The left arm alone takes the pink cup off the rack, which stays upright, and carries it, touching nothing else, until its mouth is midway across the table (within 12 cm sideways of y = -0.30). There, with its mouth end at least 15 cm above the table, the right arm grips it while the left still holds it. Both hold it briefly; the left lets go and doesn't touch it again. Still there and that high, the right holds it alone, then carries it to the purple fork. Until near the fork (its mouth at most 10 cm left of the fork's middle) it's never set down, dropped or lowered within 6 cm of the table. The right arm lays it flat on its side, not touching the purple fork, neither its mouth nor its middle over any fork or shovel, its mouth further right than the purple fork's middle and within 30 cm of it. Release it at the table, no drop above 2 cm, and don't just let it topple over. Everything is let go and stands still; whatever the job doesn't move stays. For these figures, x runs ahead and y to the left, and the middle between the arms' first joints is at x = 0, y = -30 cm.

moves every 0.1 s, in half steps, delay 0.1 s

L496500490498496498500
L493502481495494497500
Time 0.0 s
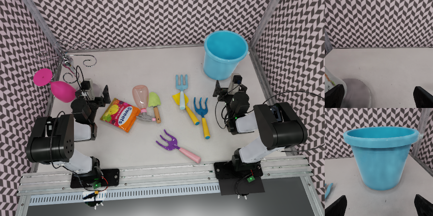C561 R573688392502513599600502498094 L421686383502512599600499498093

L482504452489484494500
L472506432482476489500
L474510443484480488500
L470524440478476488500
L464544433469472483500
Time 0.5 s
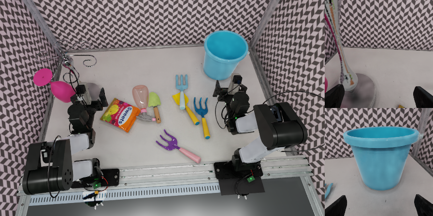C561 R573688392502513599600502498094 L418681374493513599600495507093

L466546429469472485500
L450538431475466484500
L437550438473460482500
L445556450475466484500
L446544468486466486500
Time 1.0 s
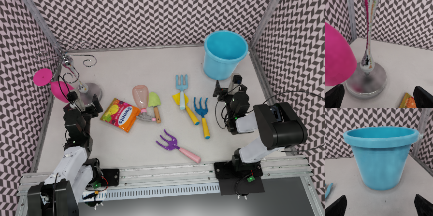C561 R573688392502513599600502498094 L410682363476521595596489527093

L446536483492466489500
L444520491501466492500
L447504497507470495500
L453488498514474498500
L460478501518476499500
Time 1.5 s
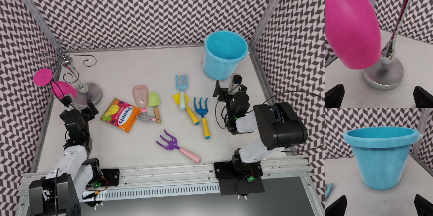C561 R573688392502513599600502498094 L402688361462528588589487543093

L466478502516480499500
L468482501514482498500
L473482498512486498500
L474482500512486500500
L474484500512486500500
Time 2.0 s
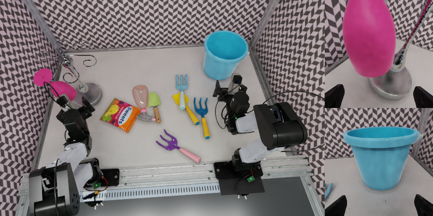C561 R573688392502513599600502498094 L398687362454523586585484550093

L478486502510488500500
L482484499510490500500
L488484498508492501500
L489488498506494499500
L491492497504496499500
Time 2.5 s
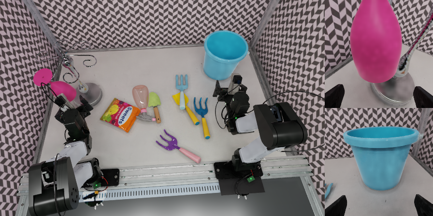C561 R573688392502513599600502498094 L396686362451521585583483553093

L492492499
L494492499
L496494501
L498494500
L498494500
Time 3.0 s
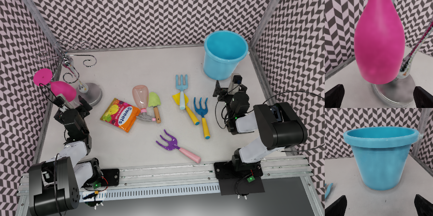C561 R573688392502513599600502498094 L395686362450520584583482553093

hold
hold
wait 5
L495500509504500501500
L490502514507500503500
L478504528513500508500
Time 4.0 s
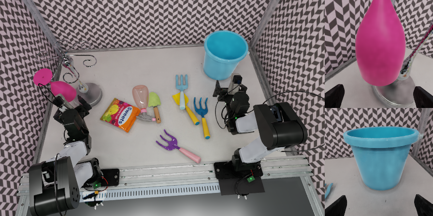C561 R573688392502513599600502498094 L394686362449520584582482554093

L473498535518500511500
L481484534520502513500
L488464535525504514500
L489450534527506516500
L489466530520504513500
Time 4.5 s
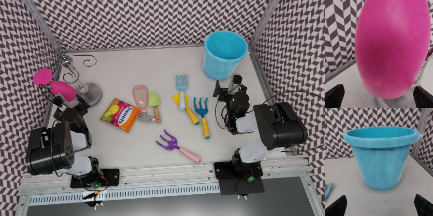C561 R573688392502513599600502498094 L389689368447513584582480554093

L492480524514504512500
L497484519510504509500
L497486517508504509500
L497490517508504509500
L495500517503504508500
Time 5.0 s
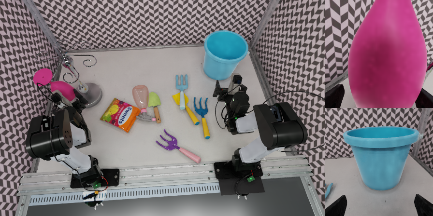C561 R573688392502513599600502498094 L387686372447505585582479553093

L496504515503504506500
L500498510503504506500
L503498506501504506500
L505502503
L504506501
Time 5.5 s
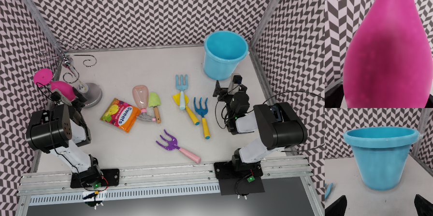C561 R573688392502513599600502498094 L386685373448502585583479552093

L504508501
L504510501
L504508501
L504506499
L502504500
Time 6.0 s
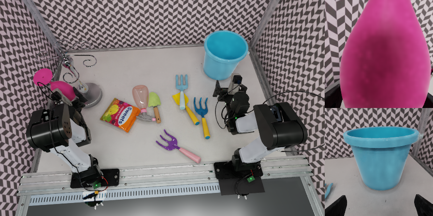C561 R573688392502513599600502498094 L386686374448502586584481551093

L502504500
L502504500
hold
hold
L502502498500500498492
L502502498500500498492
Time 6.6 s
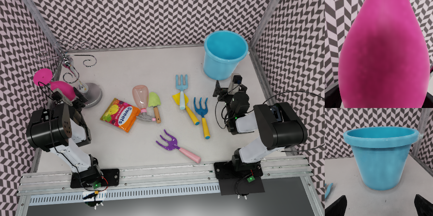C561 R573688392502513599600502498094 L386686374449502586584481551090

L502502498500500498484
L500502498500498498484
L500502498500498498487
L500502498500498498492
L500502498500498500492
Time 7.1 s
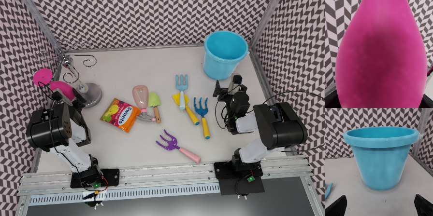C561 R573688392502513599600502498094 L386686374449502586584481551081

L500502498500500500492
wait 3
L498496498
L497490496
L497484496
L497480496
L496482499
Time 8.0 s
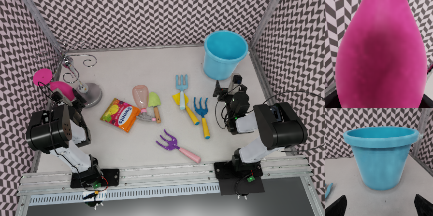C561 R573688392502513599600502498094 L387685373449502586584481551081

L496490501
L496496501
L496494501
L496490501
L496490503
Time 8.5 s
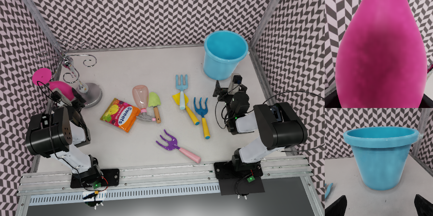C561 R573688392502513599600502498094 L386685373449504586584482551081

L496488503
L498490502
L499490504
L499492504
L499494504
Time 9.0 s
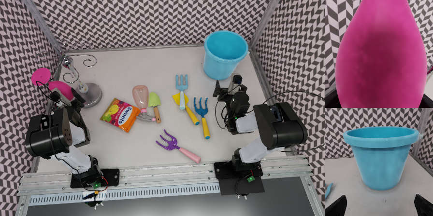C561 R573688392502513599600502498094 L386684372448503586584482551081

L501496504
L501496504
hold
hold
hold
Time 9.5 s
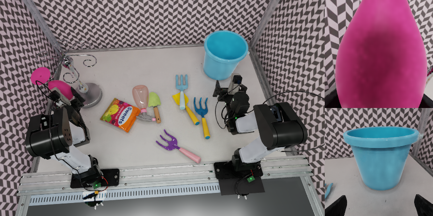C561 R573688392502513599600502498094 L386683373448502586584481551081

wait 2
L506502497
L511502494
L514500489
L518502487
L522504484
L522508484
L520506488
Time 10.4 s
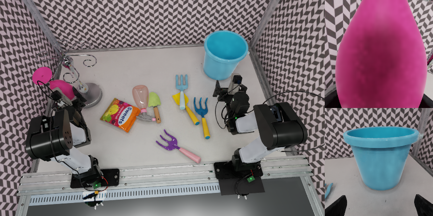C561 R573688392502513599600502498094 L389682372450501587585481549081

L517506495
L514506500494496501490
L511506502494494503490
L514502498493494509490
L519500495492494515490
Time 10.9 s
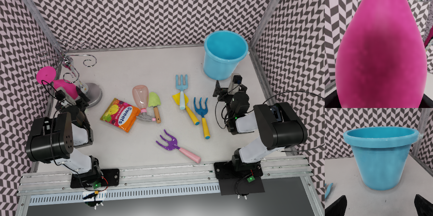C561 R573688392502513599600502498094 L393682373450501587585482549081

L522500488491494522490
L524500484490494524490
L527500479488494524490
L529500481488494522490
L534498486489494520490
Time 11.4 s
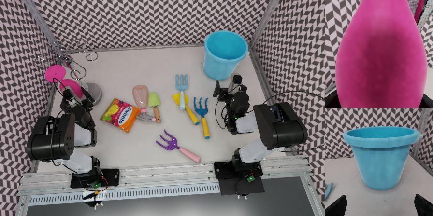C561 R573688392502513599600502498094 L399681372450500586586493550081

L535502492490494516490
L534506498488494514490
L531506505490494512490
L528508511489492510490
L527508518488492510490
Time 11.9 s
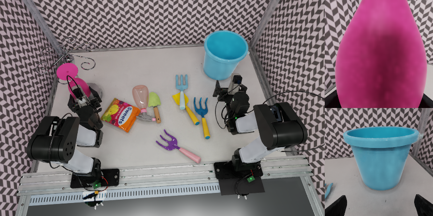C561 R573688392502513599600502498094 L407679374450499587587500550081

L526514522485492509490
L524518524483494509490
L521522529481494507490
L521524531481494507490
L518526534481496507490
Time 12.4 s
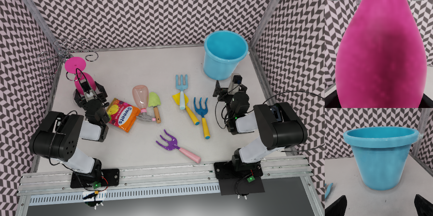C561 R573688392502513599600502498094 L413678380449500586586503551081

L516528534479496506490
L510528523481496505490
L508528521483498505490
L505530519483498505490
L505528519484498503490
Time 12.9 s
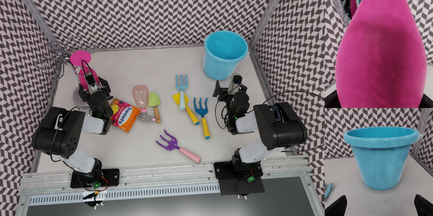C561 R573688392502513599600502498094 L415678386448503586586506551081

L505526517486498502490
L505524515486498502490
L503526518488498502490
L503524518488498502490
L502524514488498502490
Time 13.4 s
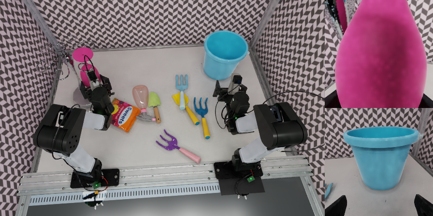C561 R573688392502513599600502498094 L416679389448506585585508551081

L501524508490498502490
L501522504490498502490
L500522500492498501490
L500520500492498501490
L500518500494498501490
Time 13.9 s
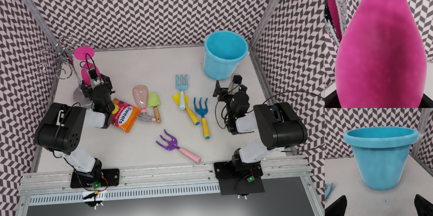C561 R573688392502513599600502498094 L416679390448507585585509551081

L500518500494498501490
L500516500
L500512500
L500504500
hold
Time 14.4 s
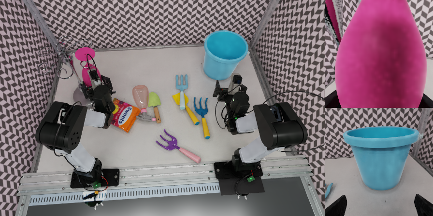C561 R573688392502513599600502498094 L416682390447509584585511552081

hold
hold
R500500500500500500466 L497496494497500496490
R500500500500500500466 L492494489495500495490
R500500500500500500481 L483488483495500493490
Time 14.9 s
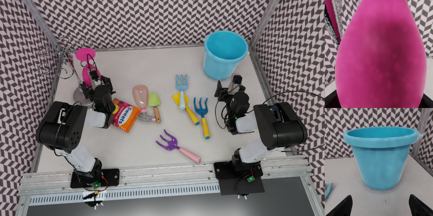C561 R573688392502513599600502498061 L416683390447512584585512552081

L476482478497500492490
L473484474497500494490
L473494470
L478500465
L482500463
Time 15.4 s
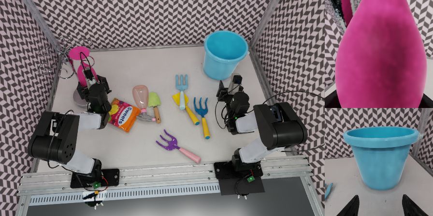C561 R573688392502513599600502498060 L412679386447514583585510552081

L488496455
L494494450
L505500444
L519504442
R491494497500496500500 L543508444
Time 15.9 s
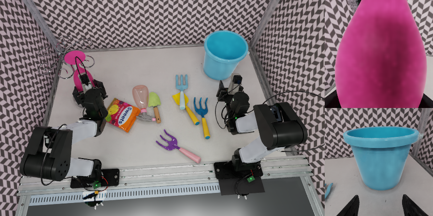C561 R573688392502513599600502498060 L412677378448514584585509551081

R483486495500492500500 L560510447
R468472489502482500500 L568508460500502498490
R451458484504474501500 L566508471498502498490
R444462483502470502500 L549506480500500498490
R434464479498464500500 L551496491500510498490
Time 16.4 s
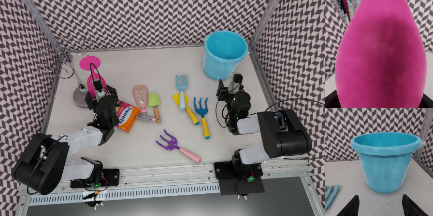C561 R569681390494509599600503505060 L429678373455515588589509544081

R427464478496460499500 L559486502502518498490
R432464481496462499500 L554484509502522498490
R426456482498460498500 L559482511503528495490
R422456481498458498500 L559484512501534496490
R428460480498462498500 L557484511502532498490
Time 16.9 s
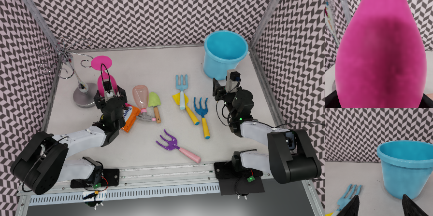C561 R558673386474509596597505526060 L440677374468516593595508532081

R425454478500460498500 L559478512504536497490
R425450476502458498500 L559474512504540497490
R432452479502462498500 L552474510504538497490
R429446475504460499500 L556470509506540497490
R425442474504458499500 L559470511506542497490
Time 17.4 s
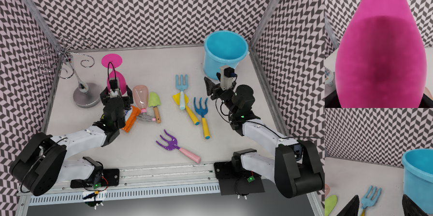C561 R547665383454507589589505546060 L450675375488516598599505511081

R431446475504462499500 L552472510504538497490
R428440471504460499500 L554470509506540497490
R428438467504458499500 L554468509506542497490
R434442470504462499500 L548470508506538499490
R432438469506460499500 L552470508506540497490
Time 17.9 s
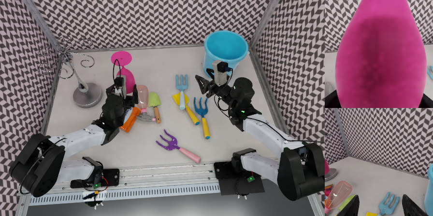C561 R534655379435506576576505564060 L460673377511517598599503488081

R428440467506458499500 L556470507506542497490
R434448470504462499500 L550474506506538499490
R432448469504460499500 L554476507506540499490
R430448467502460498500 L556478507506542499490
R436450470504462497500 L550478506506538499490
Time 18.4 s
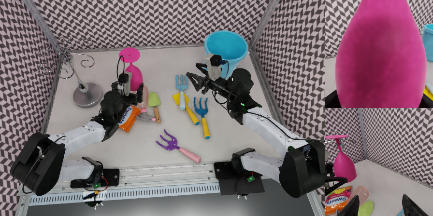C561 R523646375420503560561504579060 L469670379532516593594500467081

R432448471504462499500 L556472505508542497490
R428452471504462499500 L560468504508546497490
R437462476502468500500 L551470504508540497490
R437466484504474499500 L564472493508536497490
R438472492502480500500 L575476486508532499490
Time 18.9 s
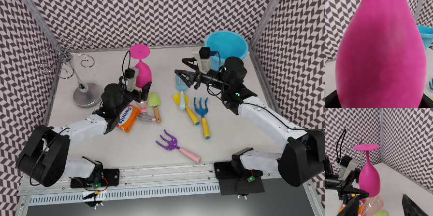C561 R511638372410502544544503590060 L478668381552515584585497448081

R441476498502484500500 L572478484508528499490
R448480503502490500500 L570480480508520499490
R461484507504494499500 L554480481508512499490
R465484508 L544480485508506499490
R471484511 L533478490510502498490
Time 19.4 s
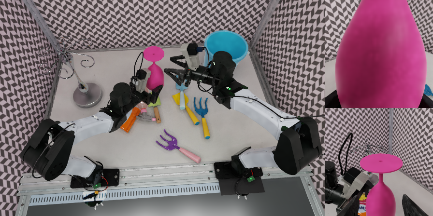C561 R500637372407503536536504593060 L492668376563515576577497436081

R475482510 L524478496510498498490
R481482507 L516480499508498499490
R481482507 L514478500510498496490
R481482507 L512476500510498496490
R479480510506500501500 L514478500508498497490
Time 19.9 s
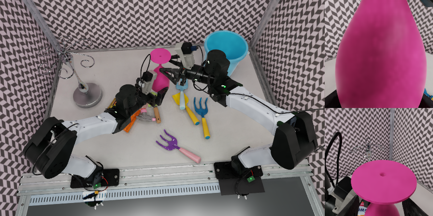C561 R497638374407504536536504593060 L496668375563516576577498436081

R479478510506500501500 L516476499510498496490
R481478507506502501500 L512474500510498496490
R487480504506502501500 L506478501508498497490
R492482503506500501500 L501476504510498496490
R495484505 L501476506509498494490
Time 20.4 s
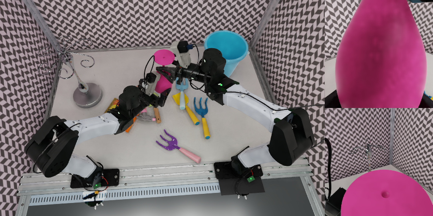C561 R494637374407503536536504593060 L498668374563516576578498437081

R495484505 L501476504507500495490
R496482503 L501476504507500495490
R498484500 L500476502507500495490
R498490500 L500480502508500497490
L500486500
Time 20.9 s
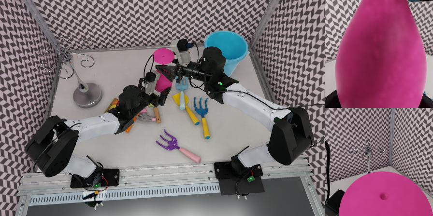C561 R494635375407502536536502593060 L498666374562513577578498437081

L500492500
L500496500
hold
hold
hold
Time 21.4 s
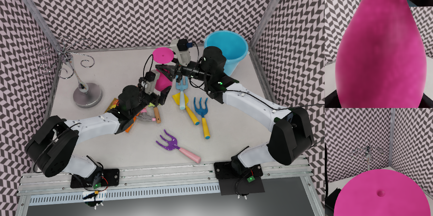C561 R494635375407502536536501593060 L498665374563512577578499437081

R506502497498500500492
R512502496498500500492
R512502496498500500484
R512502496498502500484
R509502494498500500484
